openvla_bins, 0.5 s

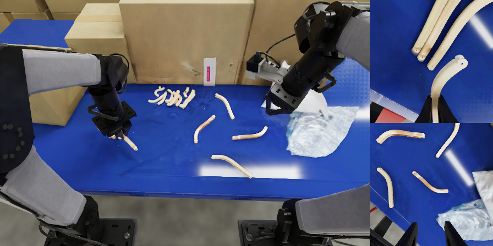R 228 -44 524, -12 43 90, 65 -65 39, 36. L -189 34 618, 1 60 80, 75 -53 40, 9. Camera 562, -1 -60 -80

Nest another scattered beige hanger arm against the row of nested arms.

113 153 165 114 103 66 100 124 95 165 128 173 185 0
